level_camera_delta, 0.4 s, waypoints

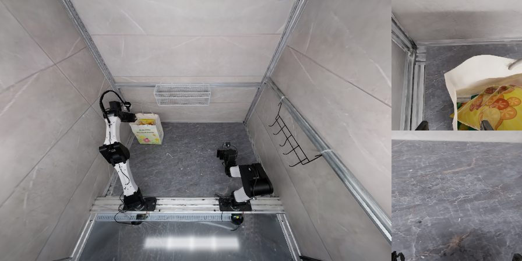R 233 826 487, 5 43 90, 100 -4 -4, 92. L -508 662 680, 4 76 65, 100 -1 -5, 42. Camera 906, 0 77 64, 100 0 0

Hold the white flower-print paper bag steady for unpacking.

R500500500 L498522516499499502495
